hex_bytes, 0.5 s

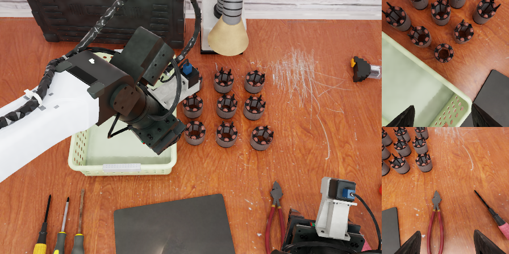R 215 608 154, 6 67 74, 99 6 -14, 61. L -43 593 322, 30 93 23, 65 -2 -76, 69. Camera 732, 1 88 48, 100 -2 0

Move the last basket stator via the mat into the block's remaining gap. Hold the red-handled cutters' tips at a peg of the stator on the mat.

8008008007F27F881752B34951357595280A4923B5
